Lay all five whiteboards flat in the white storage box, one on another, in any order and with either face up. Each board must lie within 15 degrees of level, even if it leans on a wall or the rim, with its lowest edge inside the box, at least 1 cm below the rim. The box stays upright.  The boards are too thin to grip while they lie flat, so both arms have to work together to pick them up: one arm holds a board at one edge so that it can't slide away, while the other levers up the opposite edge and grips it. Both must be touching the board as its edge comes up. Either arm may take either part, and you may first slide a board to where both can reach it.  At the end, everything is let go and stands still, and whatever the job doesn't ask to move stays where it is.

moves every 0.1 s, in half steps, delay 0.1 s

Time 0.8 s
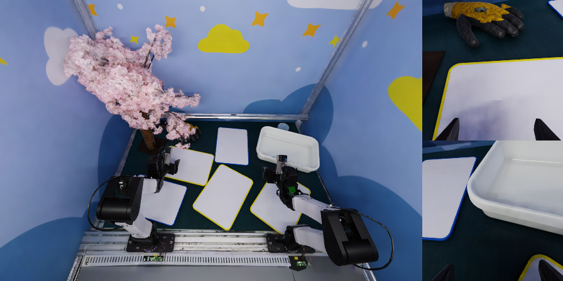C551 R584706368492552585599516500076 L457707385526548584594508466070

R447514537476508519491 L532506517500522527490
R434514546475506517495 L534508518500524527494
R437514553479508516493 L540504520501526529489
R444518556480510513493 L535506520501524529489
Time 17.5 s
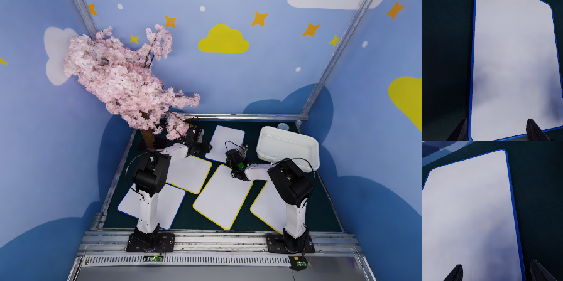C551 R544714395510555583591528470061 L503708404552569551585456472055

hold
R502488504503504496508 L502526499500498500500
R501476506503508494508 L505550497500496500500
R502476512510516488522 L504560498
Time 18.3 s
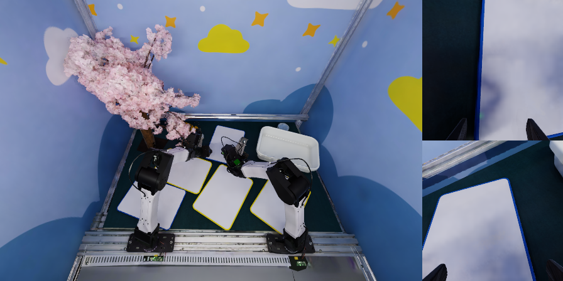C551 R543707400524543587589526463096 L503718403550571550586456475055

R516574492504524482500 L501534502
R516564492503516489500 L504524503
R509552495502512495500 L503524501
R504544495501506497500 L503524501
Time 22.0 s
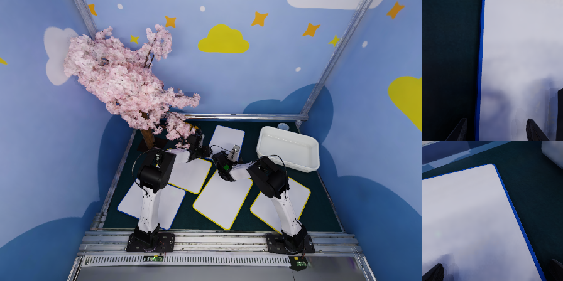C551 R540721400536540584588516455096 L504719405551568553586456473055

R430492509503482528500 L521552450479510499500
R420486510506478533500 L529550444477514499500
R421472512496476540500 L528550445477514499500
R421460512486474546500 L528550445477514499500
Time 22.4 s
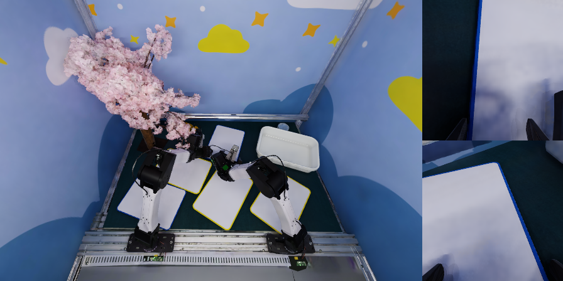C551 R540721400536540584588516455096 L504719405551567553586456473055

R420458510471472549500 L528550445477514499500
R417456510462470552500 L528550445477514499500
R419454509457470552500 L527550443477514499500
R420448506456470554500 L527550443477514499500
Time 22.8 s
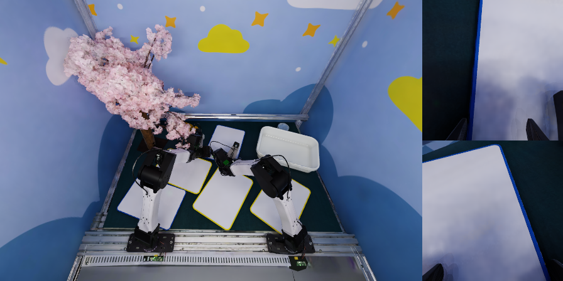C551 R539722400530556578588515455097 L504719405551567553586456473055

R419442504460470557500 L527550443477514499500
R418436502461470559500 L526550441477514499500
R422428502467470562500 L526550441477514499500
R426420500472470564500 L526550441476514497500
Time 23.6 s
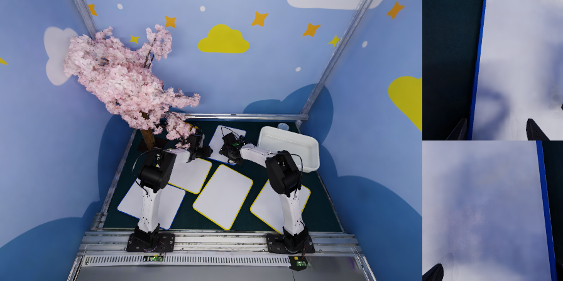C551 R537720397492589545585530456097 L504719405551567554586456473055

R454382515518470569490 L524550442477512499500
R463380524528472567490 L523548445477512499500
R474384536536476565478 L518546448478510500500
R480384544543478561483 L515544451478510500500
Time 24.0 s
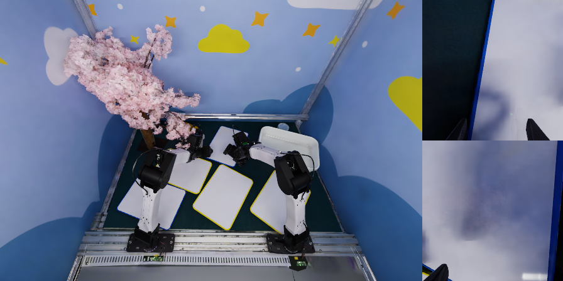C551 R537719392469587538578546457084 L504719405552567554586456473055

R480384549549478563473 L514542454480508501500
R478382552555478562481 L512538458480508501500
R479380554558480564471 L507530465485506501500
R474376554561482565480 L501524472488504502500
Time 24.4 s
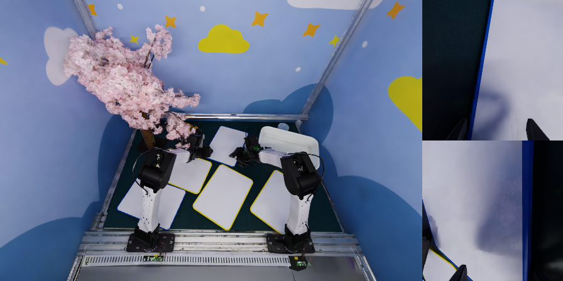C551 R541720391446575539563566460044 L504719405551567554586456473055

R473376552563482564470 L489510483492502502500
R471372553566482562480 L478494496495500503500
R473380552564484553476 L468480499
R482406543550492539482 L469470496494502501500
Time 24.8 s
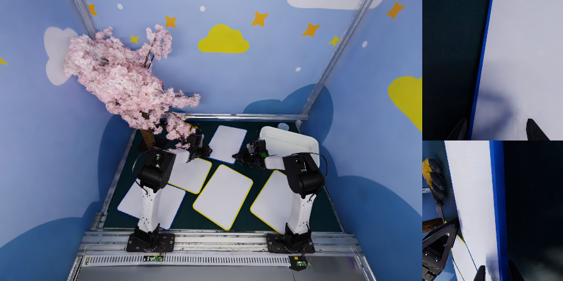C551 R539713393426549546543587477014 L503719406550567554586457474056

R492434536534498525487 L476466492496504500500
R503468523519502510492 L482456491
R508476520516504501493 L485448492
R508472520515504499493 L487440496
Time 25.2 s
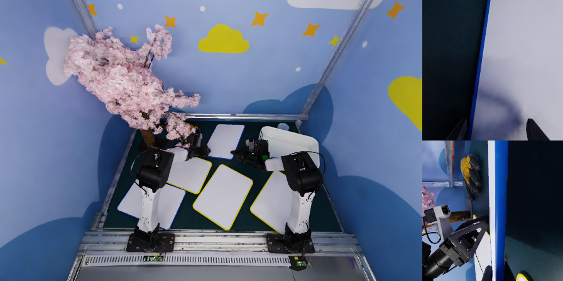C551 R537708395420536548533593485008 L500719405550570551586456475056

R508472520514504497494 L489434501
R508472520514504497494 L492428506506502499500
R507474519514504497494 L494424510510502497500
R507474517514504497494 L496418513512502496500
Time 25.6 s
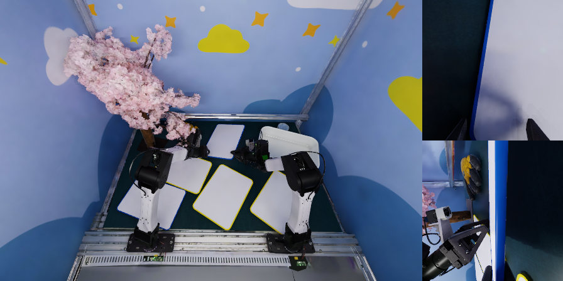C551 R537708395420536548533593485008 L499720403549574547587457478056

R507474517513502500494 L497412515515502494500
R506474515512502498494 L499412519517502493500
R506476515512502498494 L500412522520502494500
R503476514511502499494 L502412526521502493500
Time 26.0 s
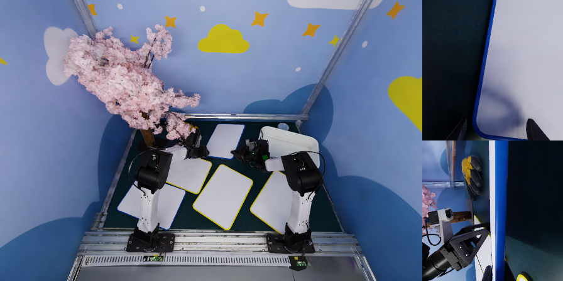C551 R537708396420536549533593486007 L499720402548576545588457479056

R502478512511502499494 L501412529523502492500
R502482508507502501494 L503412528523502492500
R500486504 L503412528523502492500
R498490501 L504414529523502492500
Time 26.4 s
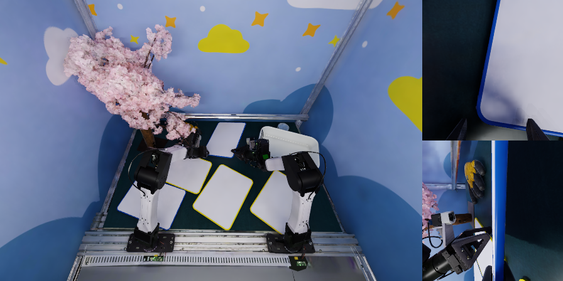C551 R538706397421535551534593488007 L498719401548576545588457479056

R496490500 L506426529521502493500
R495490498 L507448521515502494500
R495490498 L506478512509502495500
R495492498 L505498504
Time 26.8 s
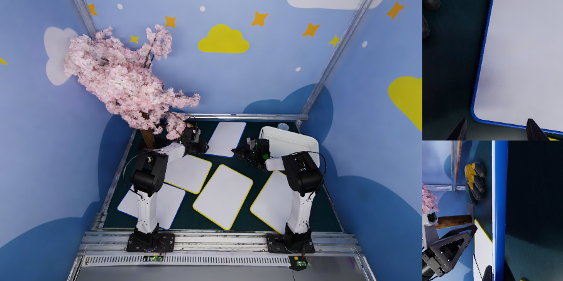C551 R538706398422535552534593489007 L499708405550570551587457475056

R496492497 L503504501
R496492497 L502506499
R496492497 L499508498
R496492497 L499508498
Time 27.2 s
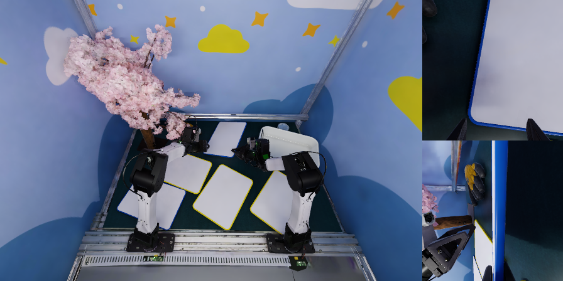C551 R538706398422535552534593488007 L499707405551569552586456474056

R496494497 L498510496
R496496497 L498510496
R496498497 L498510496
R496500497 L498510496
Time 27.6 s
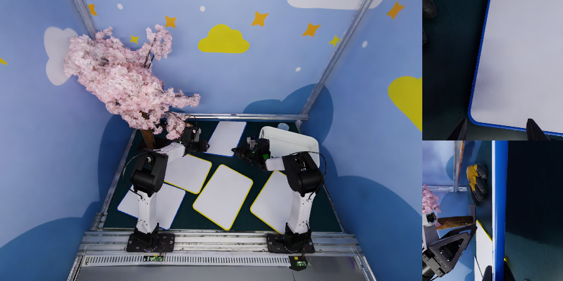C551 R538705398422534552533594489007 L499707406551568552586456474056

R498500496 L498510496
L498510496
L498510496
L498508496
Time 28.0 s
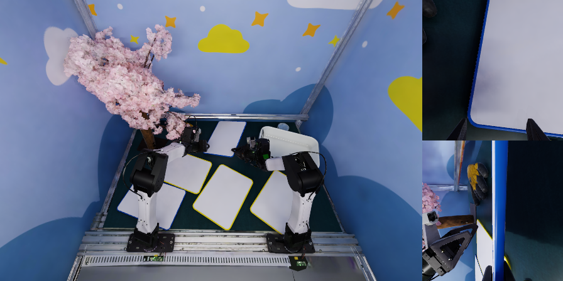C551 R538705398421534552533594489007 L499708405551569552586456474056

L499506498
L500504500
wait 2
L499500476505514502500
L495498451512528505500
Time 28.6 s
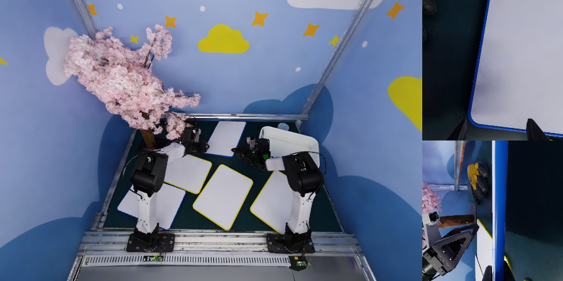C551 R538705398421534552533594489007 L499709405551569552586456473056

L501494428519540506500
L512468424529546503500
R508490494499506498494 L527448430536550499500
R517478489499514498494 L533448429538552500500
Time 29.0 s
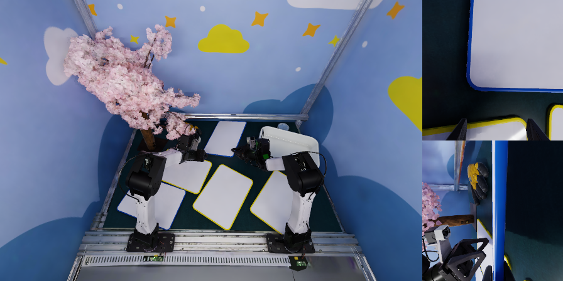C551 R538705397421534552533594489007 L497713391557570544581460457056

R535466481497530499494 L537456424538554500500
R548462479497544499494 L540464416537554501500
R559466483496554500494 L541466415536556499500
R563468492496558500494 L541466415536556499500
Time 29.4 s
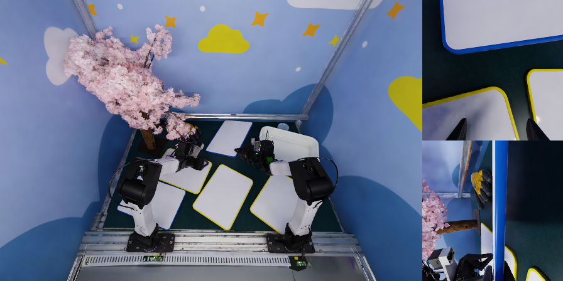C551 R544698392430534563531594484007 L500712378565566537569468435056

R564470498496560500494 L540468416536554499500
R565472500496562500494 L540470412534554500500
R568478501496564500494 L540474409534554500500
R571486501493564499494 L539474410534554500500
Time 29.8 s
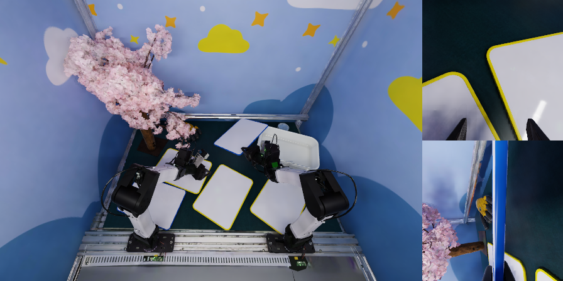C551 R551689390448533579526594478007 L504712364572563528551478417056

R574494504491564500494 L536478409532554501500
R579496504488566499494 L536480409532554501500
R581498505488566499494 L535482407531552499500
R583498504488566499494 L532488402530552500500
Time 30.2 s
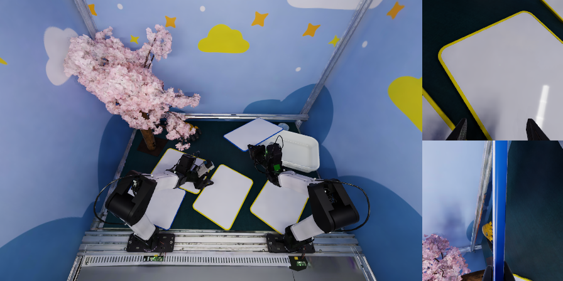C551 R560684391471533590518594472007 L509711350577562517529491405056

R588500508488566499494 L531490403528552501500
R590496512488566499494 L531488405528552501500
R591488518490566498494 L531490403528552501500
R592478520493566499494 L527494400526552502500
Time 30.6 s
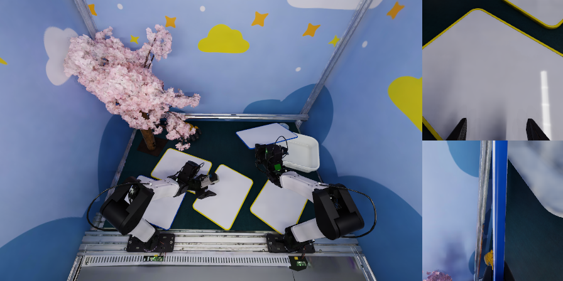C551 R571683392496537593508593464007 L513711336578562506504504400056

R570486513495550498494 L517494428517536502500
R576492512494552497494 L515496429517536502500
R583498513491554496494 L516498422517538502500
R569502511491546496494 L511500435514530502500
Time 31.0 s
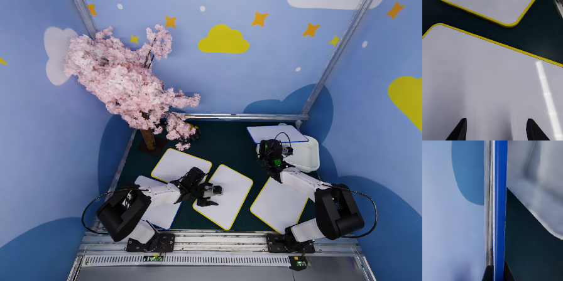C551 R579678394514536592499593463007 L517712324578563496485513402056

R581506516491550496494 L513502430517534502500
R586520514487552496494 L515502434518532504500
R576526512486546494494 L512500444516528505500
R565528507487540493494 L510502445515526503500
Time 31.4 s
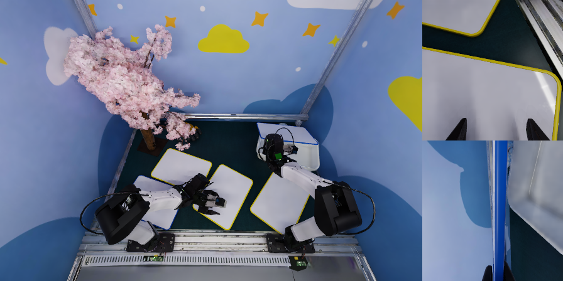C551 R588675398531536588491593465007 L520713313576564486467519408056

R550532501488532495494 L505504454515522503500
R544534502488528495494 L505506454515520503500
R542532503488524495494 L507502458513520502500
R538528503490522494494 L505498470512514501500
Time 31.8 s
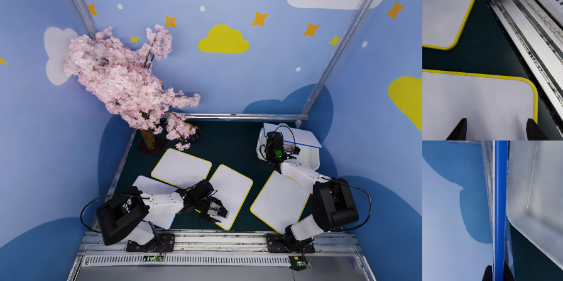C551 R592676398538537584488593465007 L521714306573566482457523413056

R530524502490518494494 L505498479510512502500
R525524500489516492494 L503502480509510500500
R522524500489514492494 L503502480507510501500
R522524500489514492494 L503504480507510501500
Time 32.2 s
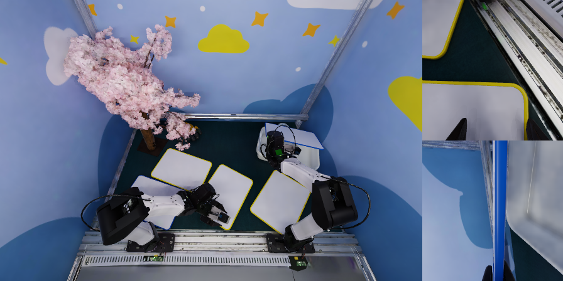C551 R594676398540537584487593465007 L522715304572567481453526415056

R522526500489514492494 L503506480507510501500
R519522497490512494494 L502506483507508501500
R515514494493508495494 L501506488505506502500
R509504495 L499506494
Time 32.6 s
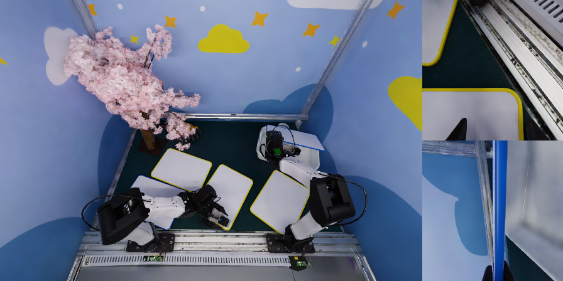C551 R596679398545540580488591461007 L522715301571567480450528418056

R504498500 L500504496
L500504496
L500502496
L500502496
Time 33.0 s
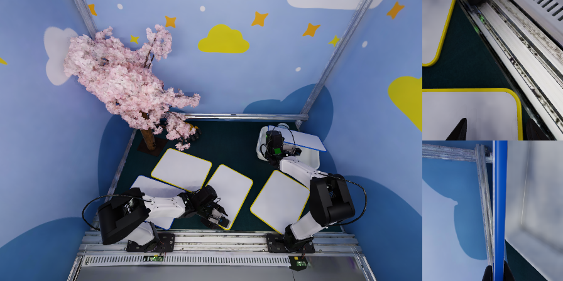C551 R597678398547540579488591462007 L522716301571568480449529419056

R498504501
hold
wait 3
R490522503
R483544507500502500494
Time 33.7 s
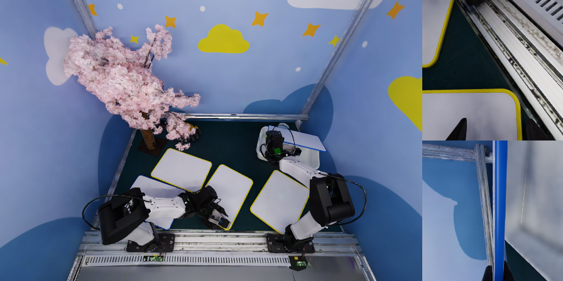C551 R597679398547540579488591461007 L522716301570568480449529419056

R485570506
R488590499
R493574495
R494566497507500501494
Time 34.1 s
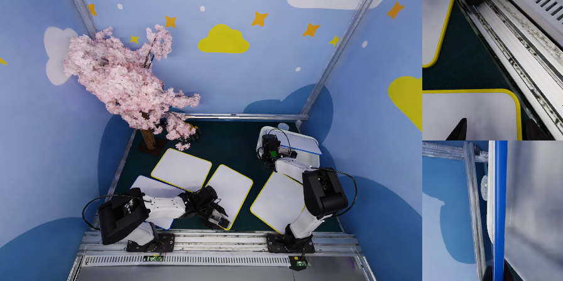C551 R596690399548542577488590458007 L522716301570568480449529419056

R493560499510500502494
R493554499510500502494
R495548498507500501494
R494520501501500506516
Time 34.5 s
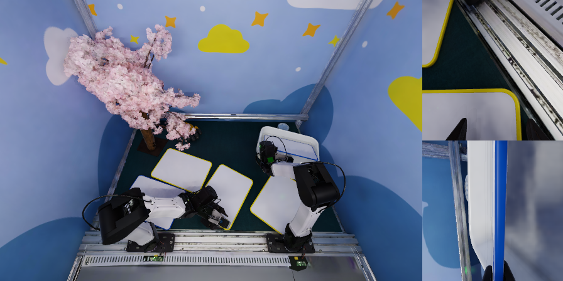C551 R596701399548542577488590459007 L522716301570568480449529419056

R494502501492500511516
R496498500477500517529
R493496499467500524517
R492496489460498528521
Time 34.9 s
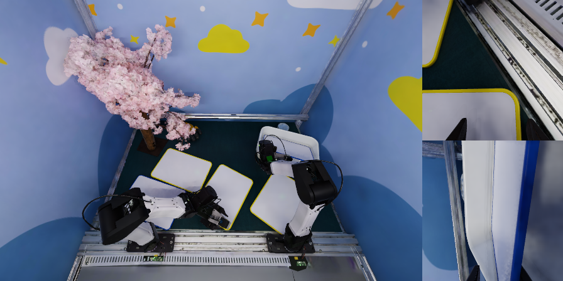C551 R596701402547547575484588455038 L522716301570568480449529419056

R489502474456498528513
R484506461464496521512
R479508452472496515506
R478502449480496510510
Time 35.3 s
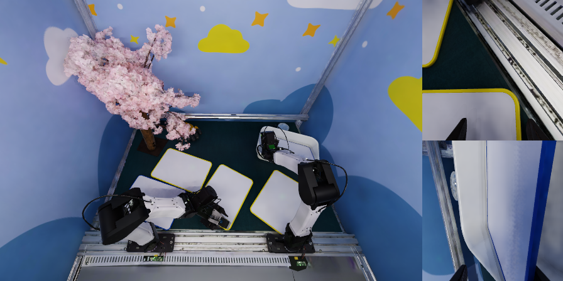C551 R595699402542560568477580444054 L522716301570568480449529419056

R479490455488496506507
R476482458491496505510
R472480458493494504506
R470470450491494500500
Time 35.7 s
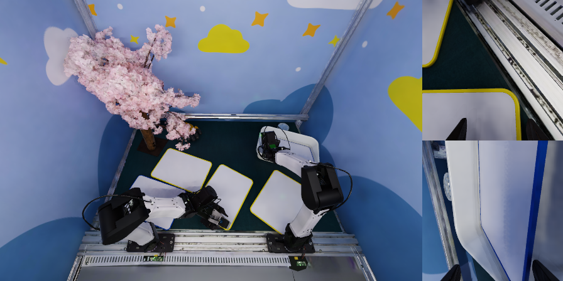C551 R594697398541563566477577441066 L522716301570568480449529419056

R469460441490494498500
R472446438489494497500
R476432440488496495500
R486452456489498497500
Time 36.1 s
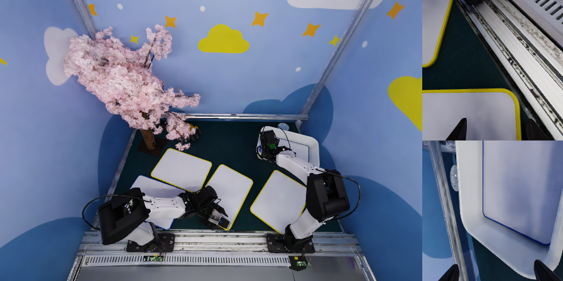C551 R589687392539563567481577439068 L522716301570568480449529419056

R495478464489500497500
R501508468487502498500
R500518470488500499500
R499512476491500500500
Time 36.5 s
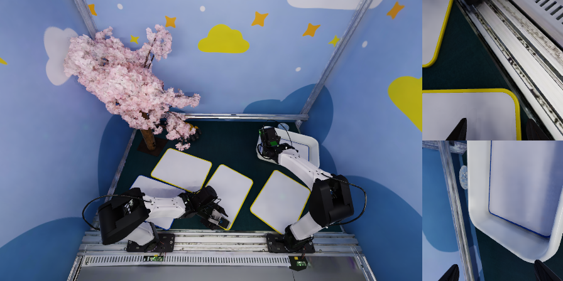C551 R588682391540563567482576438068 L522716301570568480449529419056

R498512479491500500500
R497510481494500501500
R497506486
R497504490
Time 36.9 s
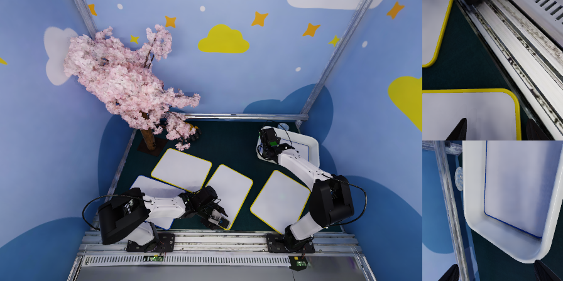C551 R588683389540565565482575436068 L522716301570568480449529419056

R499506494
R499506498
R500506500
hold
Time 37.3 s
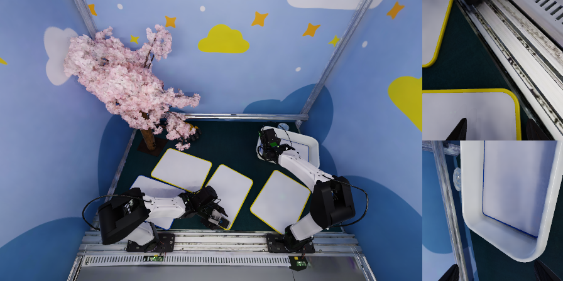C551 R588683388540565564481574436068 L522716301570568480449529419056

hold
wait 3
R498498501498494496500 L494498505
R498498496496486493500 L489498510
R498496492494474485505 L490510507
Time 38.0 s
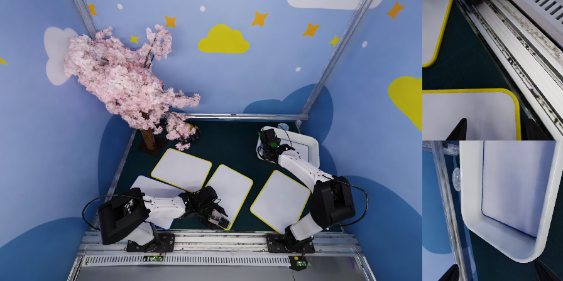C551 R588684388539566564483574435068 L522716301570569479448529419056

R498490488492464477505 L494522505
R499484489492458472507 L492534502498500501500
R498480492493454470500 L490542503499498503500
R496482493495452469505 L496524505
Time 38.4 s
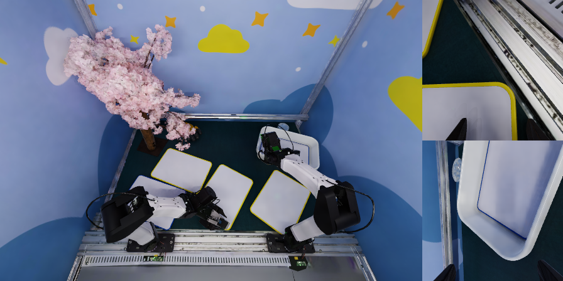C551 R588684385535565567500572430075 L520720301568570479448527419056

R498484492496452466500 L502508508
R498482492498452465506 L497508506
R497480495498452465500 L495510507
R497478495499454464506 L495510507
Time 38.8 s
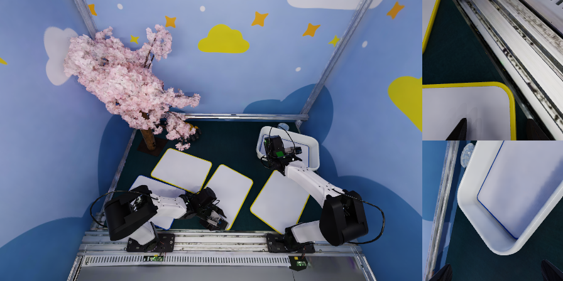C551 R587683381529563572526567431082 L521721301569569479448528419056

R495476496501454463500 L494510505
R495476494503454462505 L494510505
R495476496503456462500 L494510505
R497474495505456461505 L494510505
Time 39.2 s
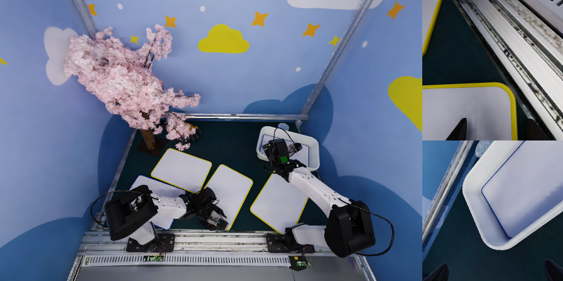C551 R586682378522559577554558440089 L521721301570568479448528419056

R495474496506456461500 L493508504
R496472493506456459506 L492508502
R495470494507458458500 L492508502
R494466497510458459500 L494508501
